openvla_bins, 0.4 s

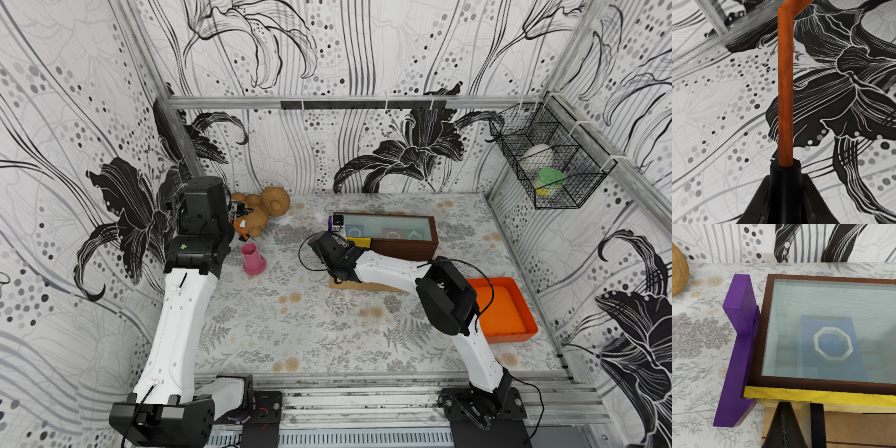R 8 65 982, 2 -27 96, 100 1 -1, 0. L -346 -46 672, -71 -35 61, -17 93 33, 17. Camera 908, 0 -64 -77

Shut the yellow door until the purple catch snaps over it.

133 143 106 123 134 127 0 128 128 128 128 128 128 0
